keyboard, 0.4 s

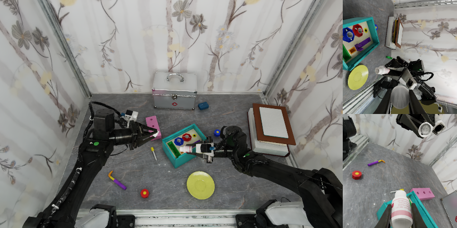R 77 686 370, -96 23 15, 4 -43 90, 28. L -68 597 388, 91 28 31, 27 -96 7, 25. Camera 881, 0 78 63, 100 0 0

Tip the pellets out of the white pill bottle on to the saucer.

R> d69 f81 s30 k15 e3 l3 x28 L> x25
